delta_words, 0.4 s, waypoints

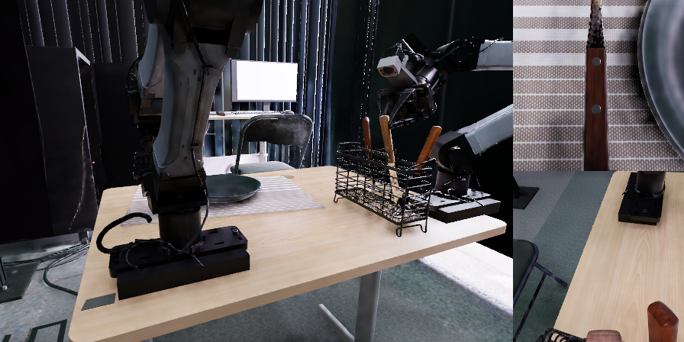R 254 43 571, -64 49 -59, -63 11 77, 16. L -204 196 626, -13 81 57, 97 0 23, 14. Camera 249, 0 24 97, 100 0 0

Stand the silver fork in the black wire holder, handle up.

R left 2 up 2 tipleft 1 open 10 L right 0 tipaway 0 close 14
